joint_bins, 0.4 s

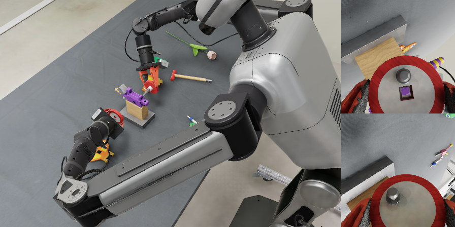R joints 24 158 -112 34 -81 147, 428 -82 108, -52 50 -69, -76 10 64, 59. L joints -13 132 -73 -3 18 -111, 448 118 109, 28 -81 -51, 85 -4 52, 60. Camera -115 694 983, 34 -58 -74, -86 -50 0

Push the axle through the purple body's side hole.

128 130 125 128 127 127 49 128 128 128 128 128 128 49
